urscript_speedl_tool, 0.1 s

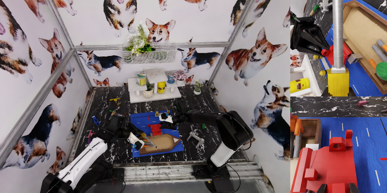R 98 769 416, -83 55 -6, -9 -3 100, 24. L -36 698 327, 77 58 25, -41 75 -52, 20. Camera 863, -1 75 66, 100 2 0

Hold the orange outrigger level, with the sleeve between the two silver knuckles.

speedl(in_tool([-0.016, 0.004, 0.001, -0.02, -0.03, 0.00]), a=5) # right
rq_move(255) # right
speedl(in_tool([0.000, 0.000, 0.000, 0.00, 0.00, 0.00]), a=5) # left
rq_move(255) # left
